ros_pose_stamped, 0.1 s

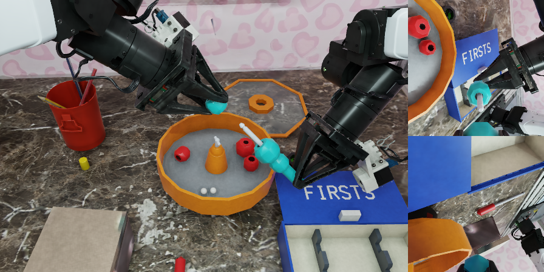R 271 -147 131, -34 59 -74, -91 1 42, 16. L 319 -14 244, 2 -78 -63, -17 -62 76, 25. Camera -56 19 543, 71 -4 -70, -6 -100 0
right_pose: {position: {x: 0.2713, y: -0.1472, z: 0.1312}, orientation: {x: -0.606, y: 0.708, z: 0.357, w: 0.067}}
right_gripper: {position: 0.0155}
left_pose: {position: {x: 0.3190, y: -0.0135, z: 0.2437}, orientation: {x: 0.900, y: -0.071, z: 0.047, w: 0.427}}
left_gripper: {position: 0.0255}

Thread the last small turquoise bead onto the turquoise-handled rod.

right_pose: {position: {x: 0.2713, y: -0.1473, z: 0.1314}, orientation: {x: -0.606, y: 0.707, z: 0.357, w: 0.067}}
right_gripper: {position: 0.0003}
left_pose: {position: {x: 0.3293, y: -0.0154, z: 0.2428}, orientation: {x: 0.902, y: -0.070, z: 0.045, w: 0.423}}
left_gripper: {position: 0.0154}
